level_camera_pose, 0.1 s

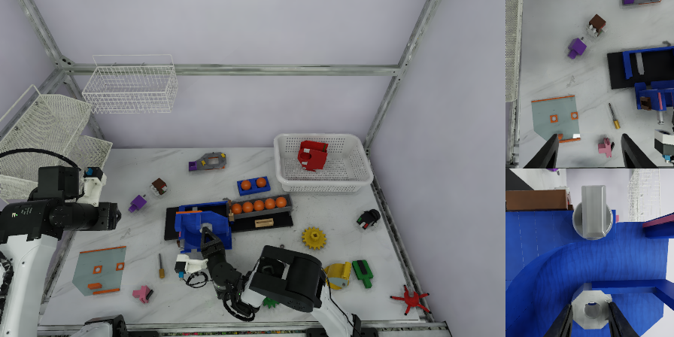R -133 782 398, -40 -1 92, 1 -100 0, 34. L -370 623 365, -1 86 51, 100 0 2, 58. Camera 891, 1 76 65, 100 -1 0
R467696350460499592501400500034 L408656341499586551600500502058

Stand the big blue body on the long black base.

R466699350458498591501400499000 L408656341499586551600500502057
